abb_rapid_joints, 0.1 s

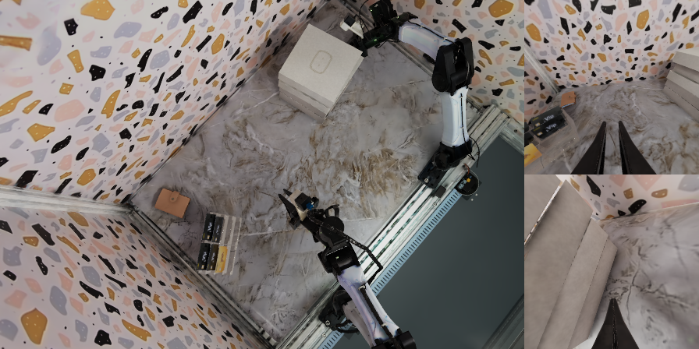R joints -25 142 110 -39 -55 -25, 529 -403 47, 53 66 -53, 37 -74 -56, 0. L joints -28 72 38 18 -22 -1, 373 169 221, 97 -10 -24, -12 -99 -7, 16. Camera 367 282 1164, 10 -13 -99, -79 -62 0
T_ROB_R: MoveAbsJ [-25.0,142.0,109.7,-39.3,-54.8,-24.9], vmax, fine, tool0;
T_ROB_R: g_MoveTo 0.0;
T_ROB_L: MoveAbsJ [-28.1,71.6,38.0,18.4,-21.9,-1.4], vmax, fine, tool0;
T_ROB_L: g_MoveTo 16.1;

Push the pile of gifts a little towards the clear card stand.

T_ROB_R: MoveAbsJ [-23.0,145.3,114.2,-46.7,-56.7,-28.5], vmax, fine, tool0;
T_ROB_L: MoveAbsJ [-25.5,69.0,33.1,21.3,-26.2,-2.4], vmax, fine, tool0;
T_ROB_L: g_MoveTo 16.2;
